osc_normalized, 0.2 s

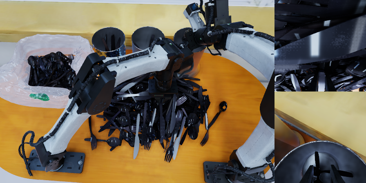R 469 -147 144, 60 36 -71, 50 -86 0, 26. L 248 -57 29, -17 -1 -98, 6 -100 0, 11. Camera -97 -1 711, 48 5 -87, 7 -100 -2

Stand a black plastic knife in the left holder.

[0.002, 0.001, 0.008, -0.004, -0.006, -0.003, 0.44, 0.000, 0.000, 0.000, 0.000, 0.000, 0.000, 1.00]
